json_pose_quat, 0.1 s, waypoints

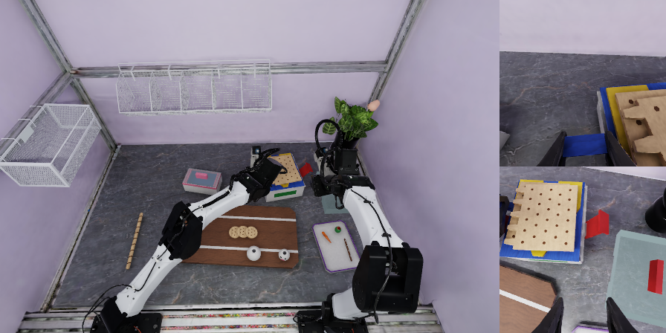R 399 -303 163, 62 16 -77, 24 -97 -1, 41. L 524 -87 94, 87 10 -49, 9 -99 -4, 35. Camera -118 -63 881, 64 -1 -77, -2 -100 -1
{"right": {"position": [0.399, -0.303, 0.163], "rotation": [0.046, -0.934, -0.110, -0.337], "gripper": 0.041}, "left": {"position": [0.524, -0.087, 0.094], "rotation": [0.041, -0.862, -0.029, -0.505], "gripper": 0.035}}

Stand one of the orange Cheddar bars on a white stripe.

{"right": {"position": [0.398, -0.303, 0.163], "rotation": [0.046, -0.934, -0.111, -0.337]}, "left": {"position": [0.521, -0.087, 0.143], "rotation": [0.037, -0.860, -0.035, -0.508], "gripper": 0.000}}
